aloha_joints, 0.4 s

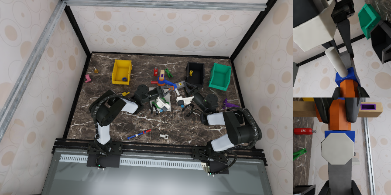R joints 14 89 19 72 -26 -91, 353 -146 189, 78 63 3, -3 -1 100, 24. L joints -41 107 42 65 26 115, 323 -61 188, 41 -91 0, 39 17 -91, 23. Camera -156 48 978, 46 3 -89, 5 -100 0
[-0.718, 1.869, 0.735, 1.133, 0.460, 2.013, 0.24, 0.245, 1.553, 0.324, 1.264, -0.452, -1.580, 0.26]

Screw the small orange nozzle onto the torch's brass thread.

[-0.720, 1.865, 0.733, 1.135, 0.453, 2.010, 0.42, 0.245, 1.553, 0.324, 1.264, -0.453, -1.581, 0.00]
